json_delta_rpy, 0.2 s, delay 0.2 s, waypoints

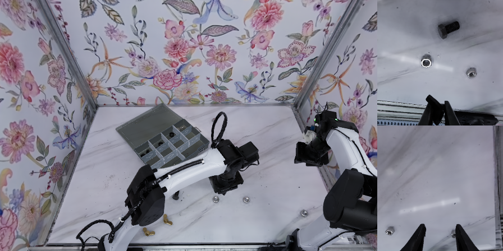R 303 -396 138, 13 0 -99, -26 -97 -3, 40. L 204 -86 123, 3 -7 -100, 30 -95 8, 17. Camera -124 40 870, 64 0 -76, -1 -100 -1

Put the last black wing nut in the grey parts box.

{"right": {"position": {"x": -0.2, "y": 0.5, "z": -0.1}, "rotation": {"roll": 0.2, "pitch": 0.4, "yaw": 0.0}, "grip": 0.42}, "left": {"position": {"x": 75.3, "y": 121.7, "z": -9.6}, "rotation": {"roll": 2.3, "pitch": 1.6, "yaw": 7.6}, "grip": 0.00}}
